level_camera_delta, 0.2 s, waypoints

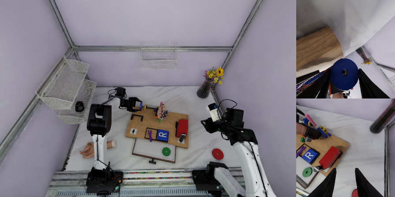R 347 665 379, -24 70 67, 94 0 33, 41. L -53 808 589, 80 55 22, 13 -53 84, 62. Camera 883, 1 77 63, 100 -1 0

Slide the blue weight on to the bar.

R500500500500500500501 L503500497500501500493
